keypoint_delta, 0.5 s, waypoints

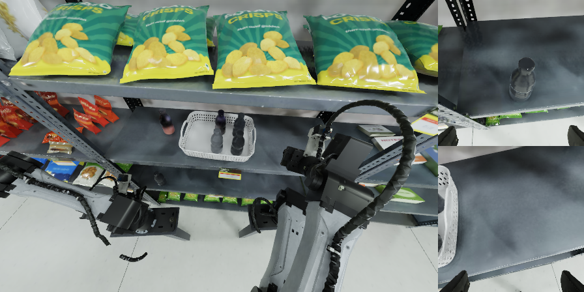R 276 398 254, 19 63 75, 96 6 -29, 81. L -420 734 265, 18 58 80, 98 -4 -19, 92. Camera 561, 2 81 59, 100 -2 0

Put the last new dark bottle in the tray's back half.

R500500500496499501504500499 L527593519509489503502482514
